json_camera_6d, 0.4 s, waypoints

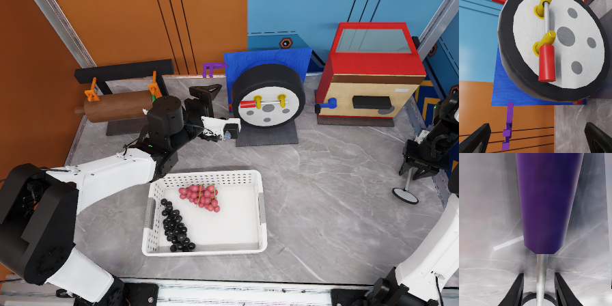R 513 60 749, -3 65 76, 88 38 -29, 34. L -26 -128 691, 61 -56 56, 8 75 66, 98. Camera 720, -6 -50 -86
{"right": {"position": [0.513, 0.060, 0.749], "rotation": [0.482, -0.653, 0.584, 0.876, 0.383, -0.295], "gripper": 0.034}, "left": {"position": [-0.026, -0.128, 0.691], "rotation": [0.791, 0.357, -0.497, 0.077, 0.747, 0.660], "gripper": 0.098}}

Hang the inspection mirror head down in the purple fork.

{"right": {"position": [0.513, 0.060, 0.749], "rotation": [0.485, -0.654, 0.581, 0.874, 0.383, -0.298], "gripper": 0.000}, "left": {"position": [-0.026, -0.127, 0.688], "rotation": [0.795, 0.352, -0.494, 0.083, 0.743, 0.664], "gripper": 0.099}}
